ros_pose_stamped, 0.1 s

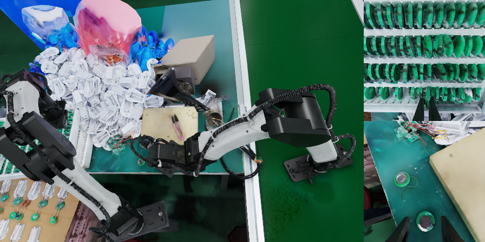R 174 171 35, 46 48 -75, 71 -71 -1, 42. L 386 479 103, 3 19 -98, 98 -21 -1, 6. Camera -105 58 755, 48 1 -88, -27 -95 -15
right_pose: {position: {x: 0.1739, y: 0.1713, z: 0.0353}, orientation: {x: -0.865, y: -0.355, z: -0.326, w: 0.141}}
right_gripper: {position: 0.0419}
left_pose: {position: {x: 0.3857, y: 0.4794, z: 0.1026}, orientation: {x: -0.776, y: -0.623, z: -0.071, w: 0.064}}
left_gripper: {position: 0.0064}

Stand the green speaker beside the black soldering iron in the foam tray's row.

right_pose: {position: {x: 0.1720, y: 0.1725, z: 0.0294}, orientation: {x: -0.868, y: -0.357, z: -0.319, w: 0.135}}
right_gripper: {position: 0.0424}
left_pose: {position: {x: 0.3936, y: 0.4722, z: 0.1036}, orientation: {x: -0.779, y: -0.623, z: -0.071, w: 0.032}}
left_gripper: {position: 0.0016}
